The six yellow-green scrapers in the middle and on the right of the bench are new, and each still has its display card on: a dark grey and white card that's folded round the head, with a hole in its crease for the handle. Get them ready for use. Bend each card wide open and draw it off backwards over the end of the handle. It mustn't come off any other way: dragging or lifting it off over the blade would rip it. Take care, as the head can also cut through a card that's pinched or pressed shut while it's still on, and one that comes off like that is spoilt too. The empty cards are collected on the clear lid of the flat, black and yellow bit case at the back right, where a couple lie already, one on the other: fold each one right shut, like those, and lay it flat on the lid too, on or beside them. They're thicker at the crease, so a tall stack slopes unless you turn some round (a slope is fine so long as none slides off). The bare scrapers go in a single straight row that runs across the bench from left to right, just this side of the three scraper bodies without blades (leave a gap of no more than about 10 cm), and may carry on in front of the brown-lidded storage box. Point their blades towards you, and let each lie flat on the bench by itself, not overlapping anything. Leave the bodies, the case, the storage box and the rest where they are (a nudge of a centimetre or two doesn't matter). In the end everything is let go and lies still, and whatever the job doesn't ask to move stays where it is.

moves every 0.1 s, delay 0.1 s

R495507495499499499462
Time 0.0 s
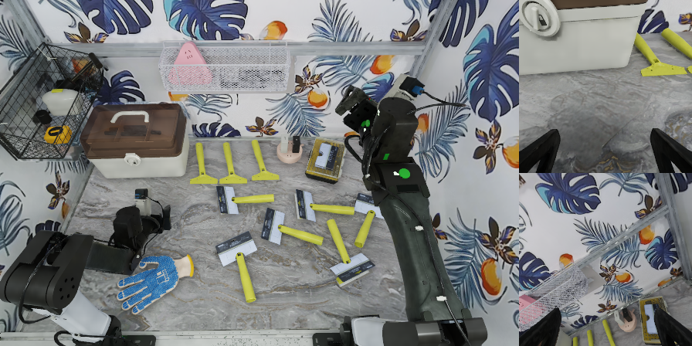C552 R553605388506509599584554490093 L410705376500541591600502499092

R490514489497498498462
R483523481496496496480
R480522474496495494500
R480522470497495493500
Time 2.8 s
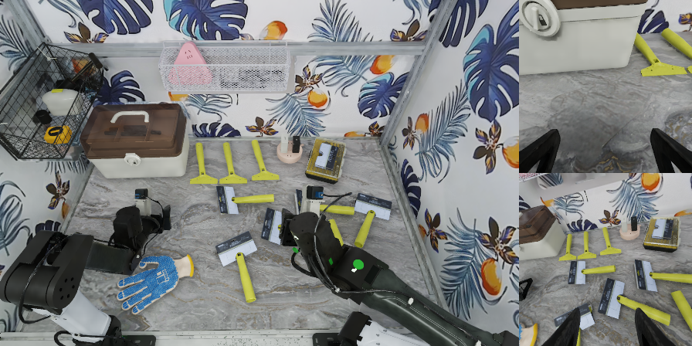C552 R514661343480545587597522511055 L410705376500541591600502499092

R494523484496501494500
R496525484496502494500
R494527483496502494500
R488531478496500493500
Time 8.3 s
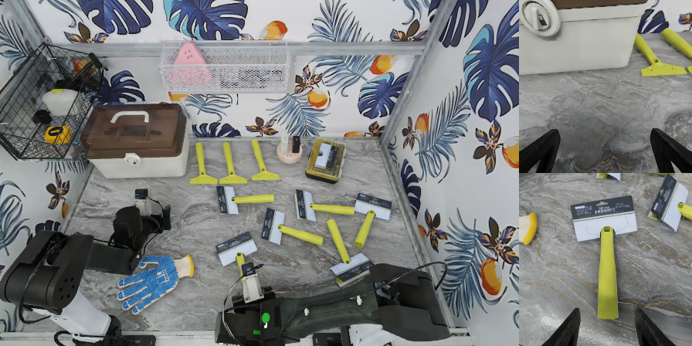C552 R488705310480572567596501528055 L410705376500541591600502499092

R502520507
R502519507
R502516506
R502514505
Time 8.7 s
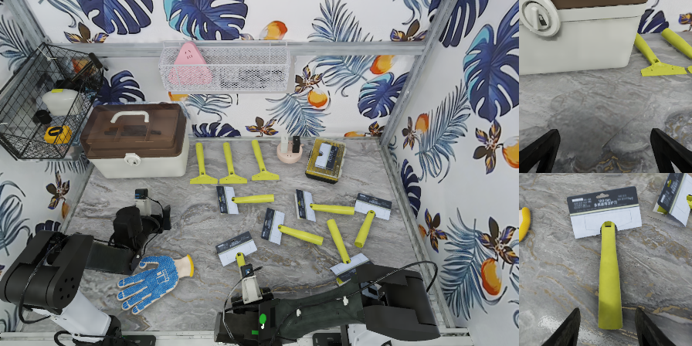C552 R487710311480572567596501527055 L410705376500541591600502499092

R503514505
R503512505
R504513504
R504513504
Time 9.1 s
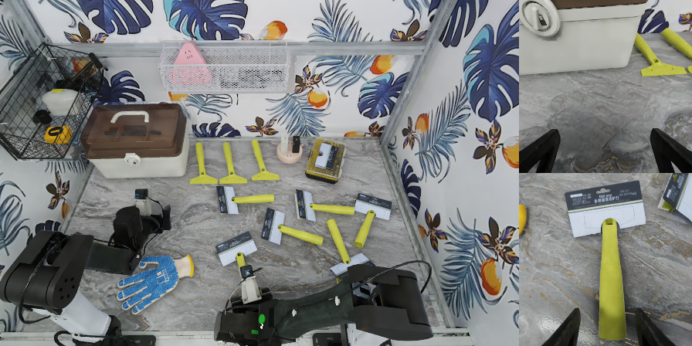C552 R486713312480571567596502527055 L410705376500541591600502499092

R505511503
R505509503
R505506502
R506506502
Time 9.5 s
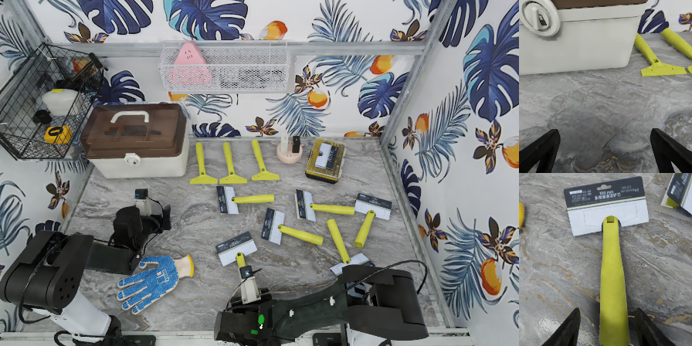C552 R486714312479571567596503527055 L410705376500541591600502499092

R507506502500499497500
R507506502500499497500
R507506502500499497500
R507506502500499497500
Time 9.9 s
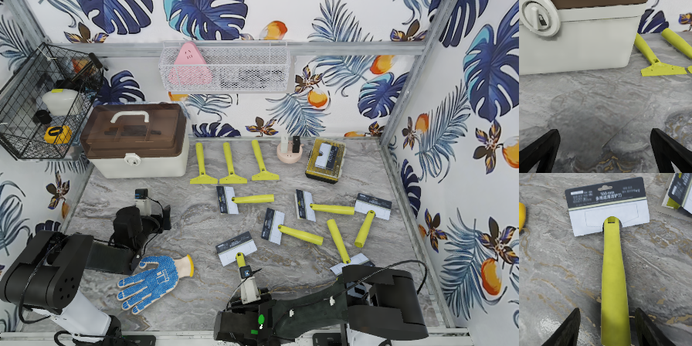C552 R486714312479571567596503527055 L410705376500541591600502499092

R507506502500499497500
R506505502
R504504501
R504504501
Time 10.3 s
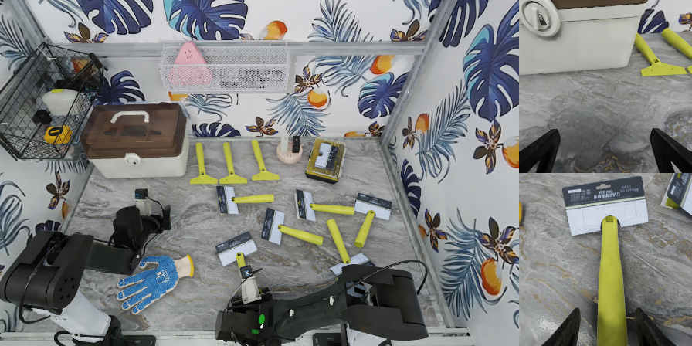C552 R487714313479571567596501528055 L410705376500541591600502499092

R504504501
R504504501
R504504501
R504504500
R504504500
R504504500
R503503500
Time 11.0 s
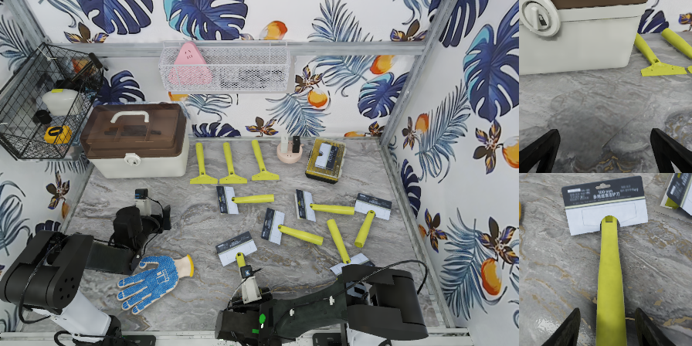C552 R487715313480571567596501528055 L410705376500541591600502499092

R503503500
R503503500
R503503500
R503503500
R503503500
R503503500
R502502500
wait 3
R500500501500500500460 L500500500500500500486
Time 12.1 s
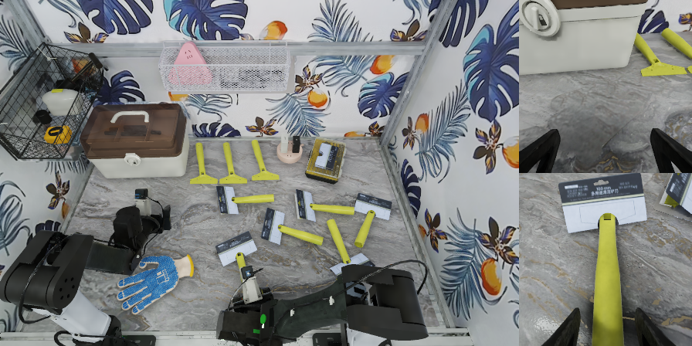C552 R488715313480571567596500528055 L410705376500541591600502499092

R500500501500500500460 L500500500500500500486
R500500500500500500464 L500500500500500500492
R500500500500500500474
R500500500500500500474
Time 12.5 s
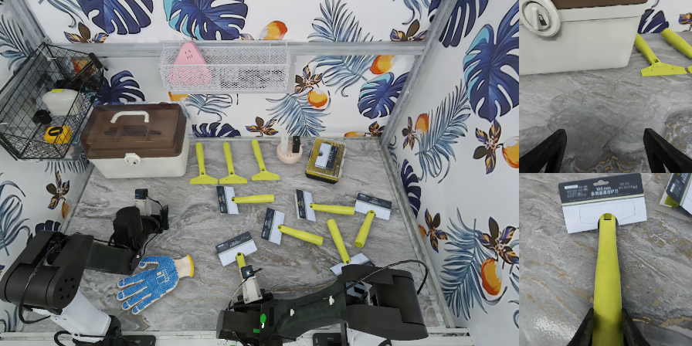C552 R488715313480571567596500528027 L410705376500541591600502499079

R500500500500500500474
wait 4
R500498500
R500496501
R500483502
R499470504
R498455505
R496445506500498502490
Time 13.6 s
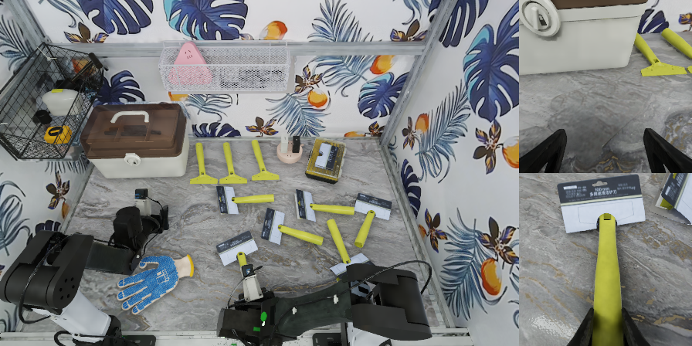C552 R488713313481572567596499528027 L410705376500541591600502499079

R498453505
R507460505501491499490
R514465505500485497490
R518469506500479497490
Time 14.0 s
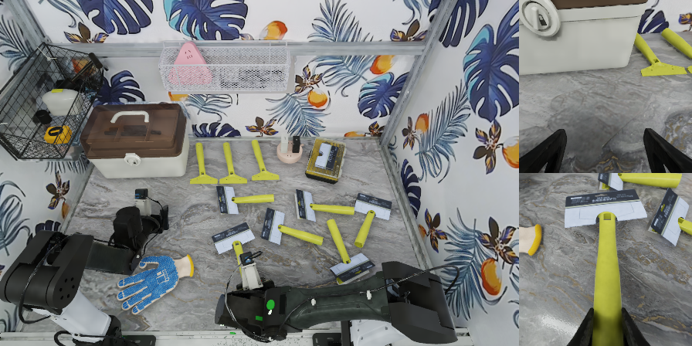C552 R488700315477572565595501532027 L410705376500541591600502499079

R520475505501475497490
R520486503501471496490
R516491501500469496490
R511491501500467498490 L502499497500501500500
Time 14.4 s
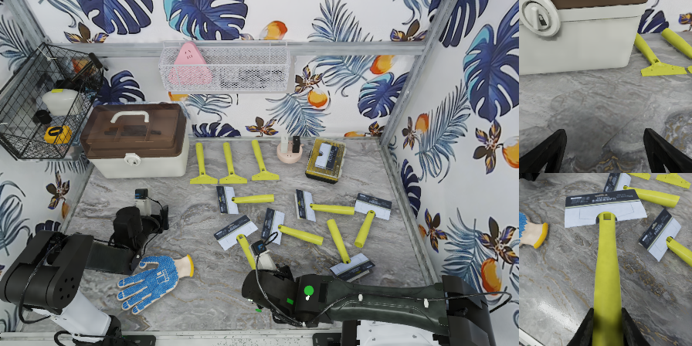C552 R497693319466573560587500549027 L410705376500541591600502499079

R507490500501465499490 L504497495500503500500
R505491498501465500490 L514494483499508501500
R504492496501465501490 L523489473498513501500
R500493493501470501490 L523488473498514501500
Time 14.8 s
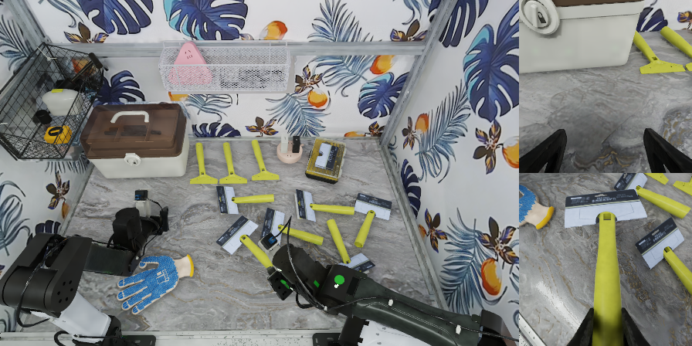C552 R504692323454575547571498571027 L411704373502542591600503496079

R499494491501471502490 L529491471497517502500
R499494491501472502490 L530500466495518502500
R501492493501473503490 L532505462493519503500
R502491495501474503490 L533505460494520503500
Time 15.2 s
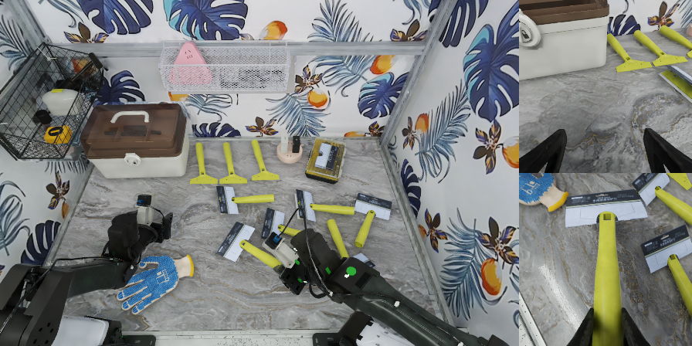C552 R508693323449577538557498582027 L418700366514541590599503483079

R501490495501472504490 L534505460494521503500
R500487496502473505490 L533508460493520503500
R499483497503472506490 L532509460493521503500
R499482497504472507490 L532509459493521503500
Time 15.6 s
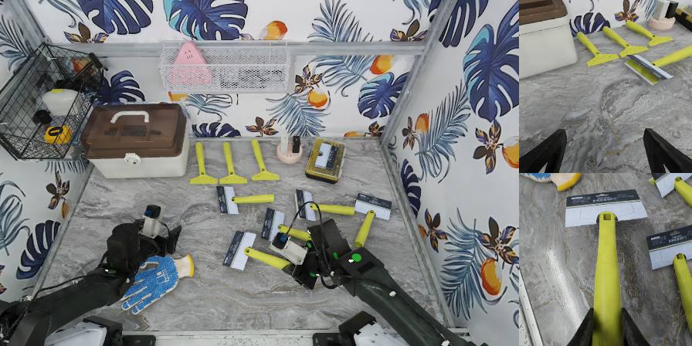C552 R513695324445580525542500591027 L428698356530543585594504465079

R499482498504473507490 L530510459493520503500
R500485497504473506490 L531510457493520504500
R501486496503472506490 L531511457493520504500
R502487496503474506490 L528512458493519504500
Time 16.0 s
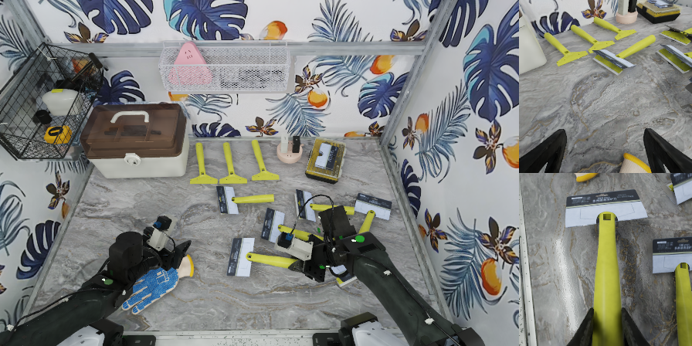C552 R517695325441580511520501598027 L439697344546547575584505446079

R503490497502475506490 L527513458493519504500
R504492496502475507490 L527513458493519504500
R504493496502476507490 L526513459494518504500
R502498495502479507490 L526513459494518504500
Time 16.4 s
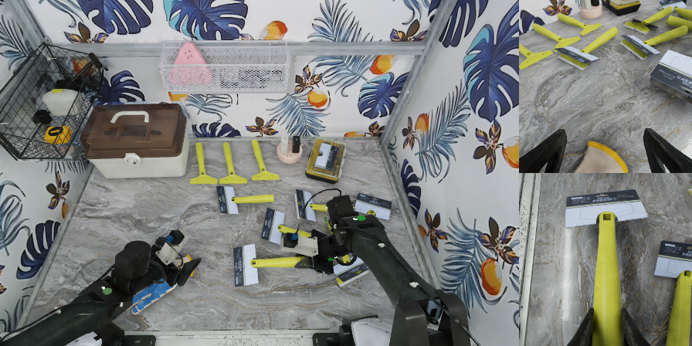C552 R521697327440580500502501600027 L447698334557550565573504432079

R499502494502481507490 L525513460495518503500
R497505495501485506490 L523512463495517503500
R494510496500490506490 L523514464495516503500
R492513497500494506490 L522515466496515503500
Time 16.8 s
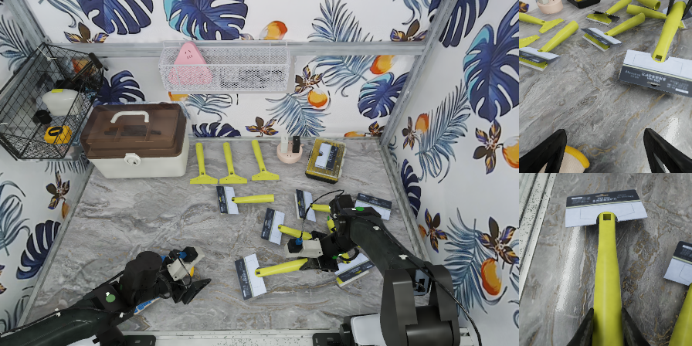C552 R523702327440580490484501599027 L457701321568554549556503417079

R492515497500496506490 L520516470496513502500
R492513496500498506490 L515513479497509501500
R491511498500499506490 L512507486499506499500
R490509498500500506490 L510502491500504498500
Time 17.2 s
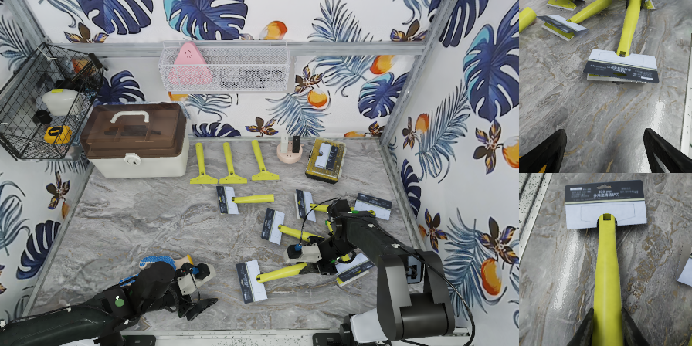C552 R523708326441580489481500598027 L462707313571560536545501411079

R490508499499500506490 L510499493501503497500
R490506498499500506490 L508501495501502497500
R491505497498500504490 L506502495501502498500
R493505496499500503490 L505501496
